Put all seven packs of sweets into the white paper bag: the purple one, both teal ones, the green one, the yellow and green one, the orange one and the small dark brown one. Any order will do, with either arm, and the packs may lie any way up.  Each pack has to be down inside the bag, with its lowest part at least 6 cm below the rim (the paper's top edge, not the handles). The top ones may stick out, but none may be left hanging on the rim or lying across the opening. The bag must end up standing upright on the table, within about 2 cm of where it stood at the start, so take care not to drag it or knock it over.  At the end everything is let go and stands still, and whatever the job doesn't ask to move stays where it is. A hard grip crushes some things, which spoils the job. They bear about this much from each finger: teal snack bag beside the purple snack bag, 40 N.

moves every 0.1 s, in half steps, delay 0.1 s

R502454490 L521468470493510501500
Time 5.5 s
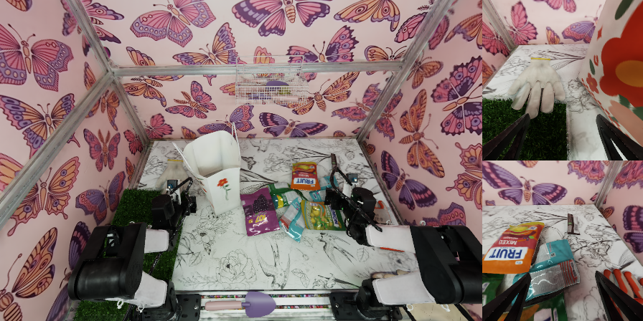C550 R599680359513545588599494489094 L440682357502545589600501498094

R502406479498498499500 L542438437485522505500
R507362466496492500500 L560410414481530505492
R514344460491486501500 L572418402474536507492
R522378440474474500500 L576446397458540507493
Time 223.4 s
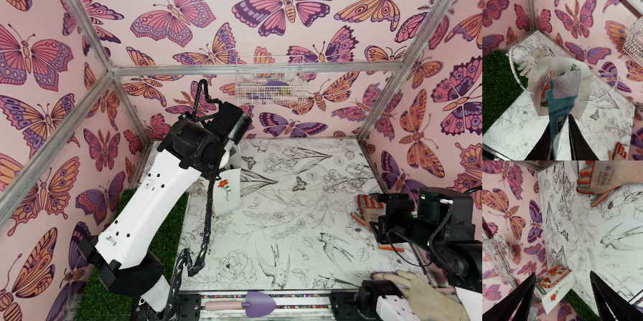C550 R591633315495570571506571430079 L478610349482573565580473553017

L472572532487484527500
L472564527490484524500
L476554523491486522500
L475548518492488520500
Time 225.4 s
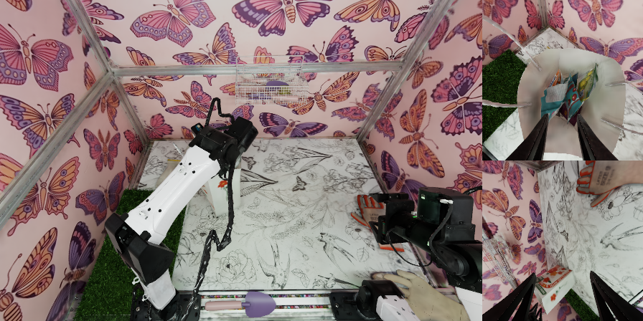C550 R591633315495570571506571430079 L476628356467575557579488561041

L475520499491492516500
L475520497491492516500
L475520497491492516500
L475522497491492516500
L475522497491492516500
L475522497491492516500
L475522497492492514500
L475522497492492514500
L478522496490492513500
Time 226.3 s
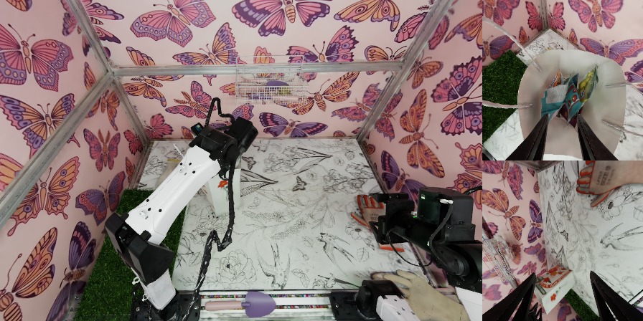C550 R591633315495570571506571430079 L476628357466575557578489561041

L480520496491494512500
L480518496491494512500
L482518497491494512500
L482518497491494512500
L482518497491494512500
L482516497491494512500
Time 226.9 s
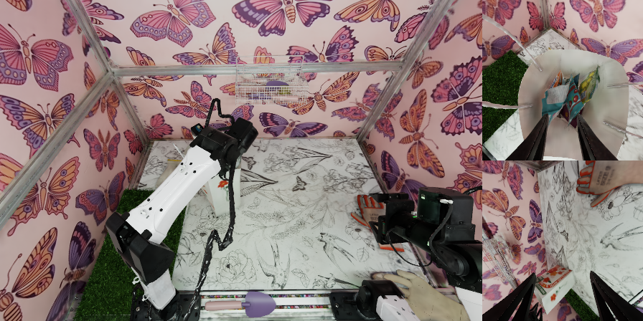C550 R591633315495570571506571430079 L476628357465575557578490562041

L482516497491494512500
L484512498494496510500
L486506497495496507500
L488504497498496506500
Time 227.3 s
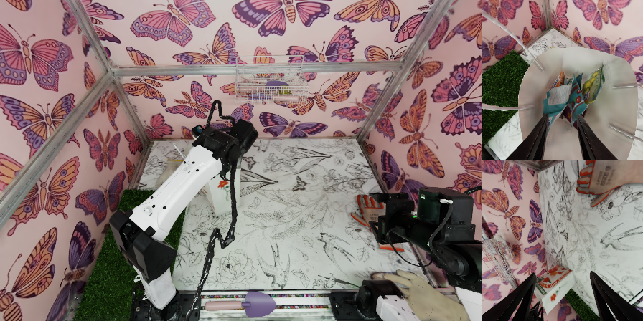C550 R591633315495570571506571430079 L475630357463575554578493563041

L488504497498496506500
L488504497498498506500
L488504497496498505500
L489504496496498505500
L489504496496496505500
L489504496496498505500
L489504496496498505500
L490484498497508507500
L490464498497520507500
L491446496500532506500
L494428493502540505500
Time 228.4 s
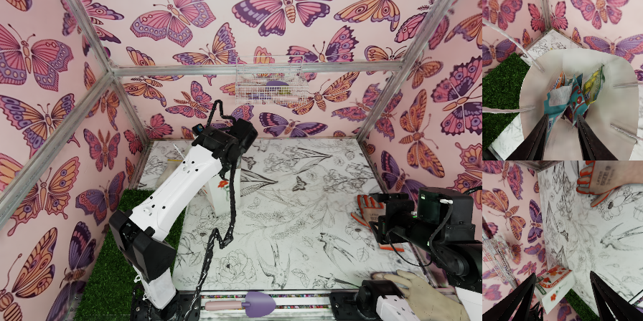C550 R591633315495570571506571430079 L474629357463575555581497558041

L497420486504548501500
L500422485503552499500
L499432482502556501500
L499442480502558501500
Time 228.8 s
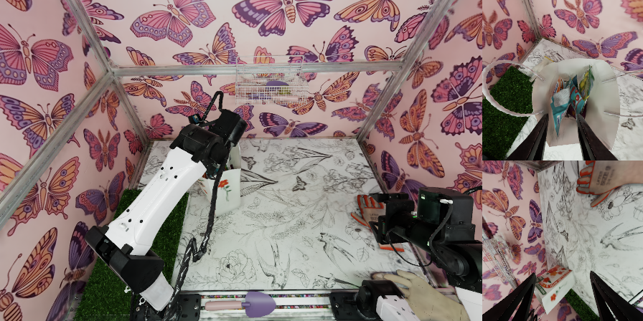C550 R591633315495570571506571430079 L472617355475573564592497540041

L502450479501560503500
L503458477499560502500
L504464478499560504500
L505466476499562502500
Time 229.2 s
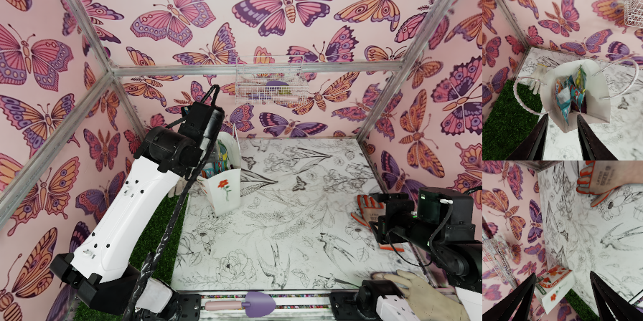C550 R591633315495570571506571430079 L469610351488572568598498519041

L507468473499564502500
L507464471502564501500
L510464470502566501500
L511462468502566501500
